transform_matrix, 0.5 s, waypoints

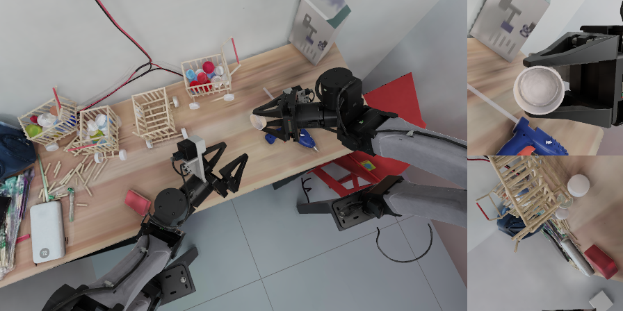R 288 -94 156, 40 84 -37, -62 -5 -78, 42. L 234 0 167, 46 -88 -9, -71 -43 56, 73. Camera 104 45 760, 20 -8 -98, -36 -93 0
right matrix: 0.671 -0.621 0.404 0.288 -0.547 -0.047 0.836 -0.094 -0.500 -0.782 -0.371 0.156; gripper: 0.042
left matrix: 0.540 -0.707 0.457 0.234 0.191 -0.426 -0.884 0.000 0.820 0.565 -0.095 0.167; gripper: 0.073

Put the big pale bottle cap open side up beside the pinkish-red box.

right matrix: 0.670 -0.621 0.407 0.289 -0.549 -0.046 0.834 -0.094 -0.499 -0.783 -0.372 0.156; gripper: 0.032
left matrix: 0.548 -0.699 0.459 0.277 0.192 -0.429 -0.883 -0.070 0.814 0.572 -0.101 0.157; gripper: 0.072
